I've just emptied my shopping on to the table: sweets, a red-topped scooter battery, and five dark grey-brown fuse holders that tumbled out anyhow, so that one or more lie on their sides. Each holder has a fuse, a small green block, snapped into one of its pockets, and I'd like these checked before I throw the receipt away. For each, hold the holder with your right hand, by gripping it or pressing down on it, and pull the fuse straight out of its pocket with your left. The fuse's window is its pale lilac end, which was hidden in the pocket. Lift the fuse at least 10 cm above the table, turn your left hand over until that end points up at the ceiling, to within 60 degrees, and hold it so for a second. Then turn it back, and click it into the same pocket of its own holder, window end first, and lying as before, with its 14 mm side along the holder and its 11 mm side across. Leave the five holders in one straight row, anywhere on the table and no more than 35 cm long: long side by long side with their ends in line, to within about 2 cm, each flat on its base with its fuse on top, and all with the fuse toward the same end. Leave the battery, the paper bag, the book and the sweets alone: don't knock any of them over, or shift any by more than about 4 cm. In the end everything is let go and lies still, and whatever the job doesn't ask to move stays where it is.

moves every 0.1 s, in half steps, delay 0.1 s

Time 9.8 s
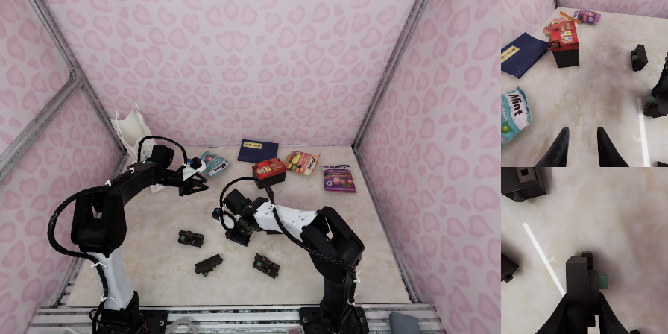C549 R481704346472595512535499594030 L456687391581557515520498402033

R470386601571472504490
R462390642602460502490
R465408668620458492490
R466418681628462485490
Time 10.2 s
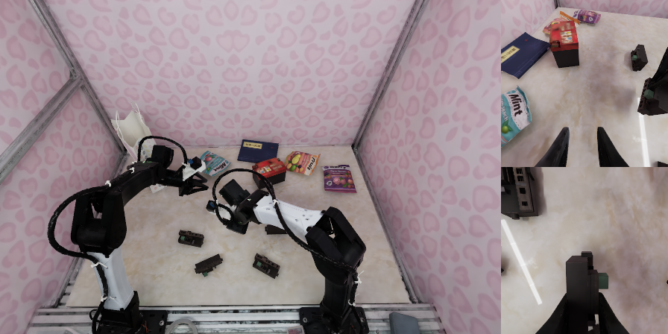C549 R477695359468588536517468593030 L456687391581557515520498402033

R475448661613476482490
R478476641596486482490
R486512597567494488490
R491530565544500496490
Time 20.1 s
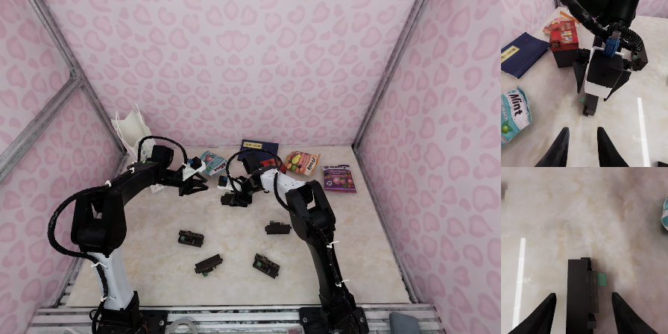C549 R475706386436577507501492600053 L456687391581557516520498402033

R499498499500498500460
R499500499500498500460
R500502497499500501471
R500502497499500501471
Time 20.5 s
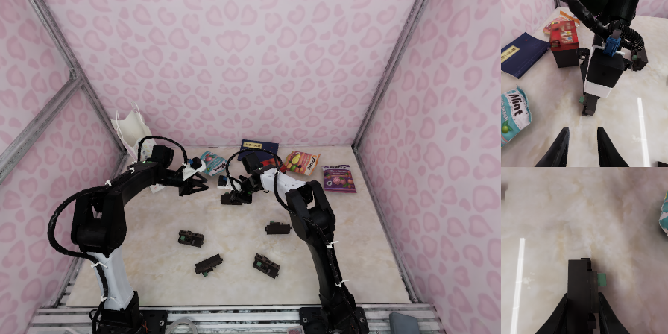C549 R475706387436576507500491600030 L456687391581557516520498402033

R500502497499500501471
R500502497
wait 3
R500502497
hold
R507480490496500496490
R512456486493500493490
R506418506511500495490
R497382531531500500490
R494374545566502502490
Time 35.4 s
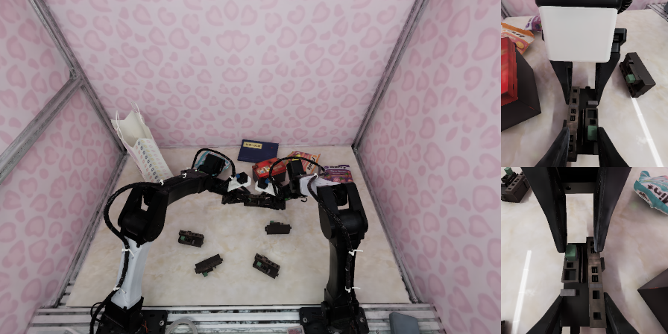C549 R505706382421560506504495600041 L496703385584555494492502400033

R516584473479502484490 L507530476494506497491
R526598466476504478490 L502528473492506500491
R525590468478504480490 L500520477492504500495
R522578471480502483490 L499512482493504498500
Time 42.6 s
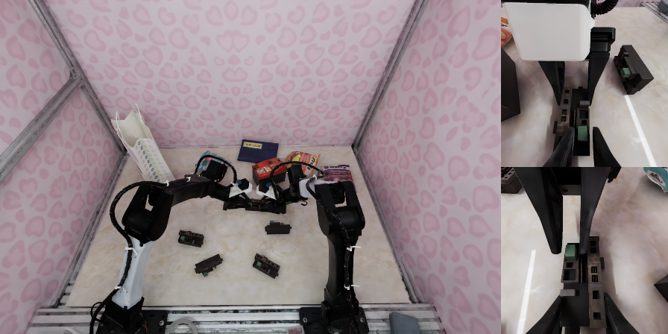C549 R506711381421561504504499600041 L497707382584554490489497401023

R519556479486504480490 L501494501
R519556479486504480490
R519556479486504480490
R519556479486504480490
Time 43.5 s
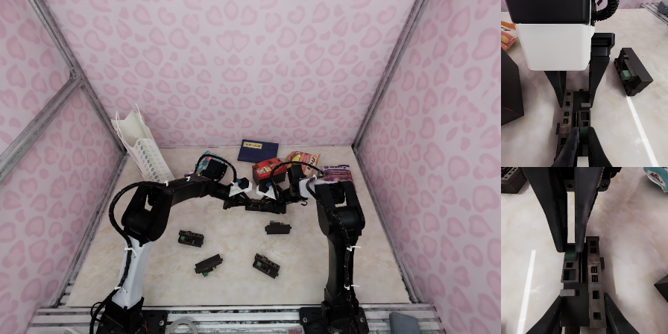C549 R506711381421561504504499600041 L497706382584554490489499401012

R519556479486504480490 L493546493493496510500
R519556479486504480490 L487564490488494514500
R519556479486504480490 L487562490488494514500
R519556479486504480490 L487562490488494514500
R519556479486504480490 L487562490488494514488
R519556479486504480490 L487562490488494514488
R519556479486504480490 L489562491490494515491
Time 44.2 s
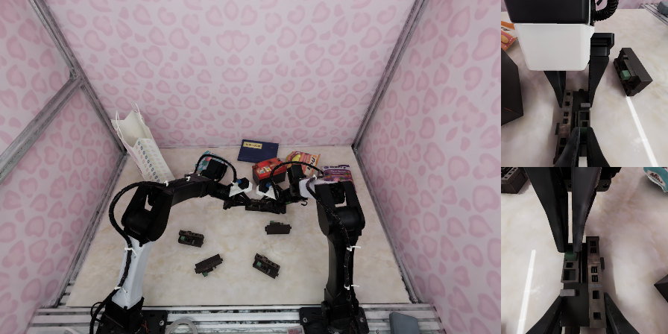C549 R506711381421561504504499600041 L497706382584554490489498401010

R519556479486504480490 L489560491490494515491
R519556479486504480490 L489558491491494514491
R519554479486504480490 L489558491491494514491
R519554479486504480490 L489558491491494514491
R519556479485504481490 L489558491490494515491
R519556479485504481490 L489558491490494515491
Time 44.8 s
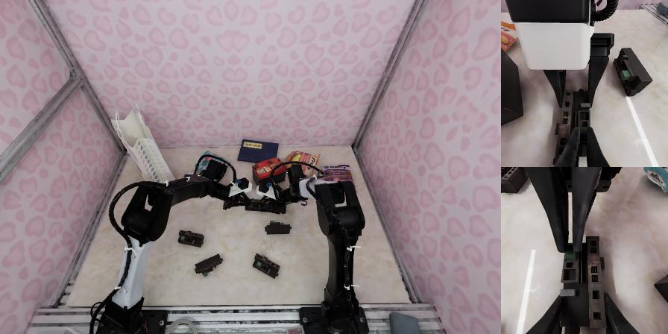C549 R507711381421561504504499600041 L497706382584553490489498401010

R519554479485504481490 L489558491490494515491
R519554479485504481490 L489558491490494515491
R519554479485504481490 L489558491490494515491
R519554479485504481490 L489558491490494515491
R519554479485504481490 L493538493493496510491
R519554479485504481490 L497518494496500504491
R519554479485504481490 L500498500500500500491
R519554479485504481490 L503478506504500496491
R519554479485504481490 L504466507504502493491
R519554479485504481490 L504452510507502490491
R519554479485504481490 L504442510507502490491
R519554479485504481490 L507432510509502489491
R519554479485504481490 L500424500506504492491
R519556479485504481490 L493416493503506494491
R519556479485504481490 L467404501510508493491
R520554481485506479490 L443394508516508490491
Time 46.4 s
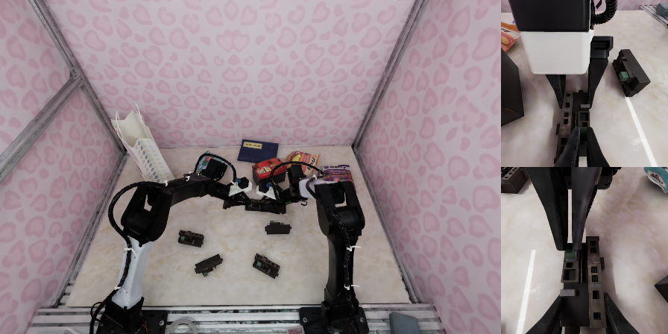C549 R506711381420560504504499600041 L497703382584553490488499401010

R520556481485506479490 L443410544547512482491
R520556481485506479490 L454434573574514476491
R520554481485506479490 L489454589605522470491
R520554481486506480490 L517460595628526468491
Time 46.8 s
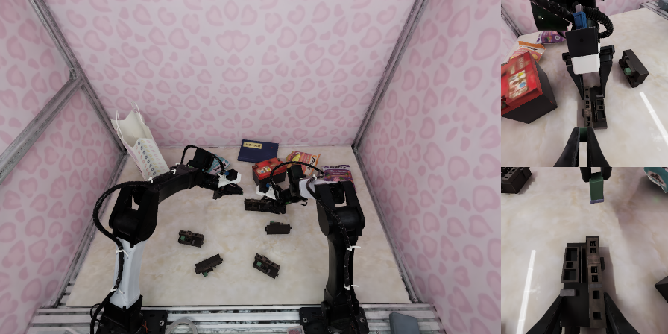C549 R506711381420560504504499600041 L488693392587549502487528405010

R520554481485506479490 L527466585638528470491
R520556481485506479490 L523480575638526472491
R520556481485504479490 L516478557639522474491
R520554481485504479490 L511466545643520475491
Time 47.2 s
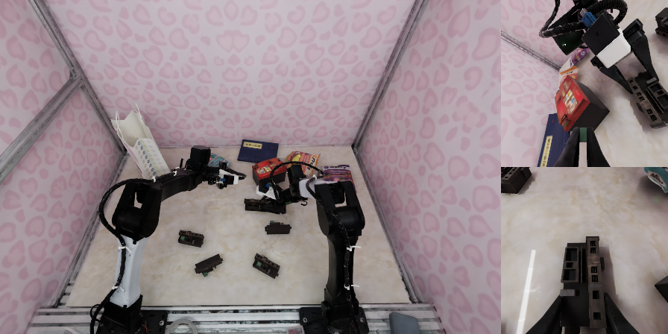C549 R506711381420560504504499600041 L492689403594530518485581444010

R520554481486506480490 L500454528647516477491
R520554481486506480490 L491448517649514478491
R520556481485506479490 L482452498647508480491
R520554481485504479490 L478458486645506482491
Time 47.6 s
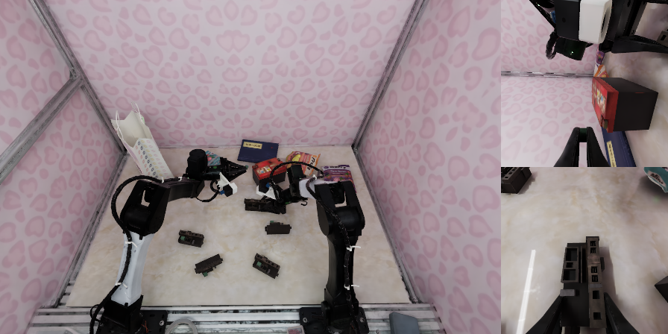C549 R506711381420560504504499600041 L492683407597505523493599510010

R520554481486506480490 L476474473628502485491
R520554481486506480490 L475484469611498488491
R520556481485506479490 L479500476574498493491
R520556481485504479490 L483512486543496495491
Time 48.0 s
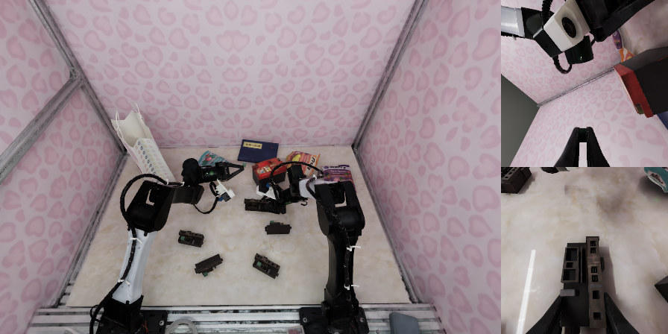C549 R506711381420560504504499600041 L490680403597486518500579561010

R520554481486504480490 L487516496520496497491
R520554481486506480490 L490520501507496499491
R520556481485506479490 L491524506
R520556481485506479490 L491526506
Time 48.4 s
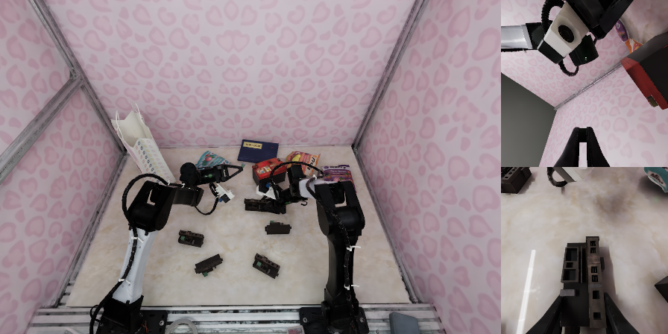C549 R506711381420560504504499600041 L489679401597483517501572569010

R520554481485504479490 L491528508
R520554481486504480490 L491528508494498503491
R520554481486506480490 L493526507494498503491
R520554481485506479490 L494514506
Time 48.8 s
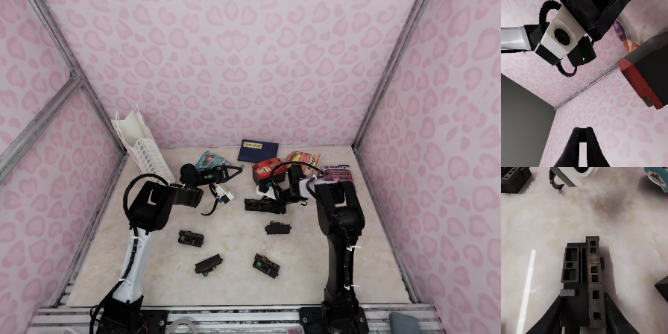C549 R506711381420560504504499600041 L488681402597484518500573569010

R520554481485506479490 L499506501
R520554481486504480490
R520554481485506479490 L501504501
R520554481486506480490
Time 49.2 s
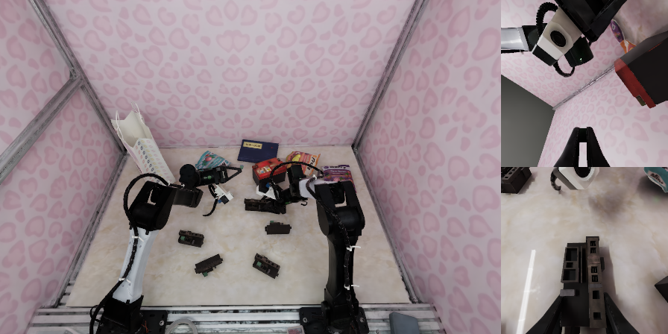C549 R506711381420560504504499600041 L488682402597484518499573568010

R520554481485506479490
R520556481485504479490
R520554481485504479490
R520554481485506479490
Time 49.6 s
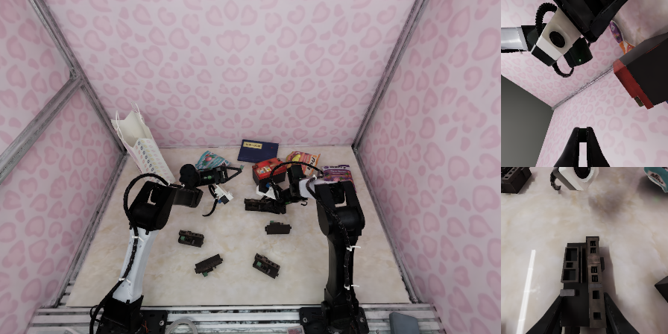C549 R506711381420560504504499600041 L488682402597484518499574567010

R520554481486506480490
R520556481485506479490 L503510503479502501491
R520554481485504479490 L506520506456504504491
R520554481486506480490 L507532504415506507491
R520554481486506480490 L507536499384508510491
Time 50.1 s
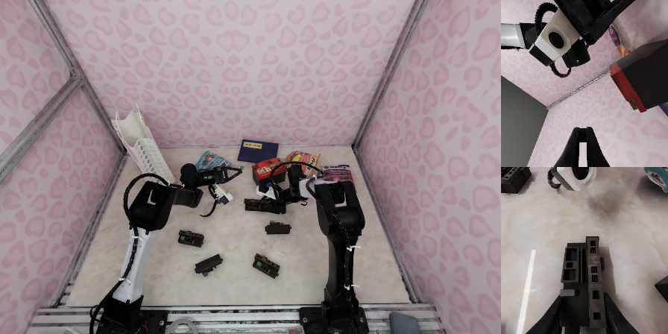C549 R506711381420560504504499600041 L488686403598489519498583555010

R520554481485504479490 L506528486364506509491
R520556481485504479490 L503502477360504508491
R520554481486506480490 L501482466361502506491
R520554481486506480490 L498480458363498508491
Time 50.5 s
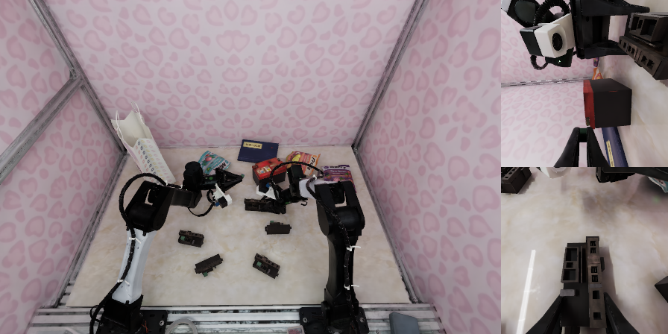C549 R506711381420560504504499600041 L488694402598509519493599491010

R520554481485504479490 L494490442358496509491
R520554481485504479490 L491498431356496512491
R520554481485506479490 L491494422360492511491
R520554481485506479490 L490486418365490511491
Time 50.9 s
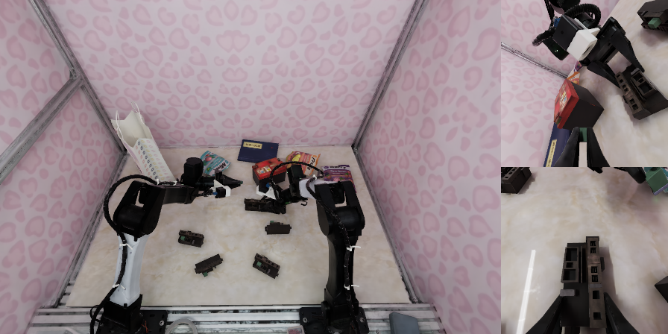C549 R506711381420560504504499600041 L486696396596526512490571430010

R520554481486504480490 L515484418385488508491
R520554481486504480490 L542484426405490506491
R520554481485506479490 L565496443439494503491
R520554481485506479490 L573508457465498501491
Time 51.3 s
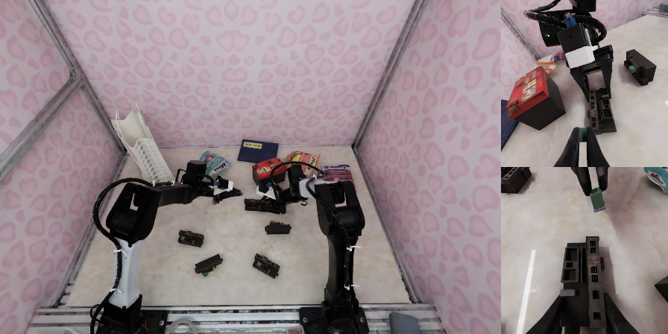C549 R506711381420560504504499600041 L492699384594534500492524403010

R520554481485504479490 L553510477486498500491
R520554481485506479490 L531518489496500499491
R520554481486504480490 L514522497
R520554481486506480490 L507518499
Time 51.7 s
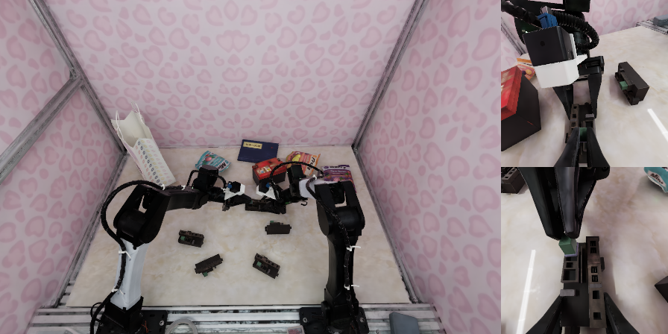C549 R506711381420560504504499600041 L497703381594535498491518402010

R520554481485506479490 L504504499
R520554481485506479490 L504494501
R520554481485504479490 L504490501
R520554481486504480490 L506490500
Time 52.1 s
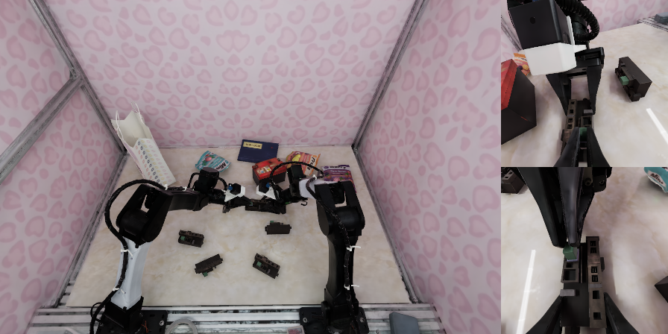C549 R506711381420560504504499600041 L497704381594535498491518402010

R520554481486506480490 L506490500
R520554481485506479490 L504492499
R520554481485504479490 L503492500
R520554481486504480490 L501494499
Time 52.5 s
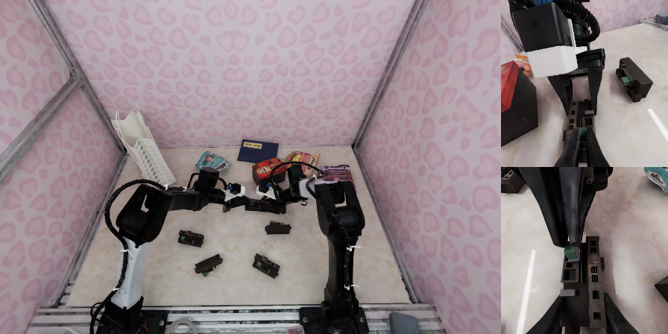C549 R506711381420560504504499600041 L497703382594535499492519402010

R520554481486506480490 L501494501
R520554481485506479490 L500496500
R520554481485504479490 L501496499
R520556481485506479490
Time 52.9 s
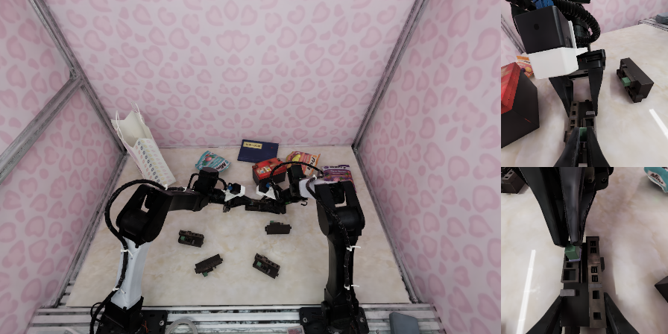C549 R506711381420560504504499600041 L497703382594534499492520402010

R520554481486506480490
R520554481485506479490
R520554481485504479490 L499504499
R520554481486504480490 L499510499497500500491
R520554481486504480490 L496516496
R520554481485506479490 L493522493496500501491
R520554481485506479490 L486528488493500504491
R520554481486504480490 L482530487491500506491
R520554481486504480490 L481532480487500510491
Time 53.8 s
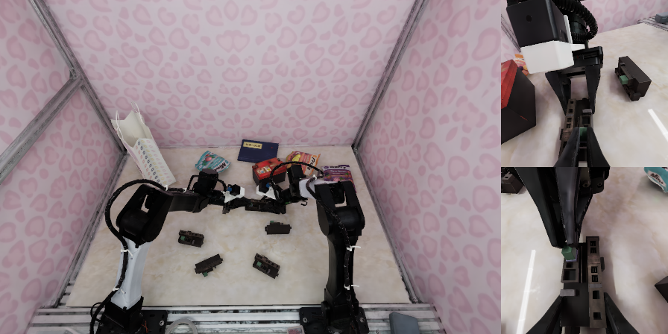C549 R506711381420560504504499600041 L497704381594534499492519402010

R520554481486504480490 L478538471480500514491
R520554481485506479490 L476542470473500521491
R520554481485506479490 L474546467467498529491
R520554481483506480490 L476546467461498535491
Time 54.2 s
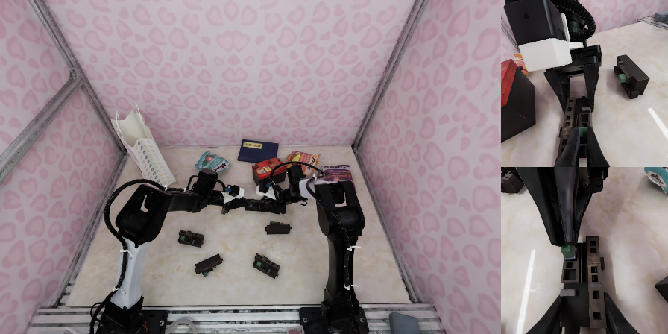C549 R506711381420560504503498600041 L496704381593537498491519402010

R520554481483506480490 L475548466456496540491
R520554481483506480490 L474550467454496542491
R520554481485506479490 L474554467455496543491
R520554481483506480490 L475558471458496540491
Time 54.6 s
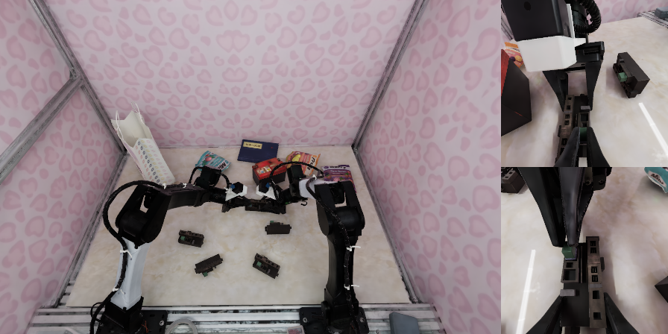C549 R506711381420560504503498600041 L497705381588547495490509401010

R520554481483506480490 L476562473460496539491
R520554481483506480490 L479568478466496533491
R522554479483506480490 L483572486471496528491
R521554482483506480490 L480584483474494528491
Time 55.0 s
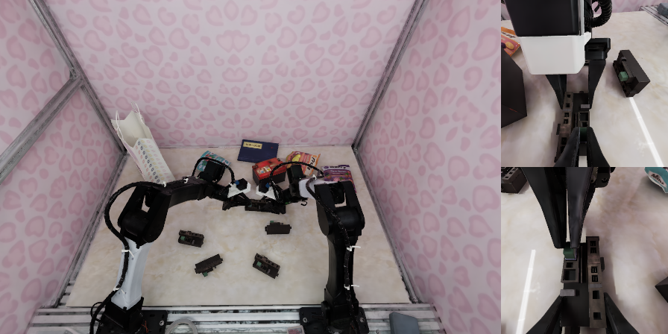C549 R506711381420560504503498600041 L497706382585552492490501401010

R520554481483506480490 L478594480474494531491
R520554481483506480490 L476586478477494528491
R521554482483506480490 L473586481477494528491
R520554481483506480490 L475584480478494527491
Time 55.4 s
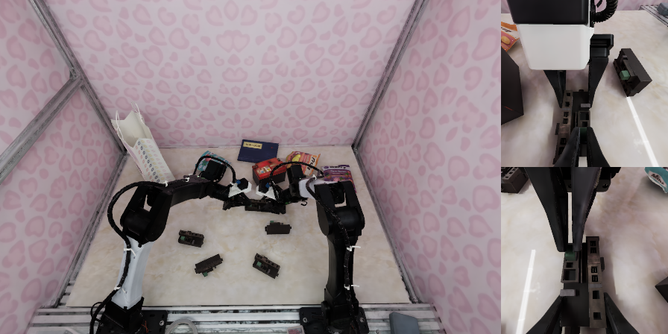C549 R506711381420560504503498600041 L497706382585553491490499401010

R520554481483506480490 L475584480478494527491
R520554481483506480490 L473584481481494527491
R520554481483506480490 L473584481481494527491
R520554481483506480490 L475584480480494525491
R520554481483506480490 L475584480481494527491
R522554479483506480490 L483552488488496517491
R523554478483506480490 L493520496496498507491
R517540483489504486506 L496512499497498503491
R510526490493504490500 L500502500499500501491
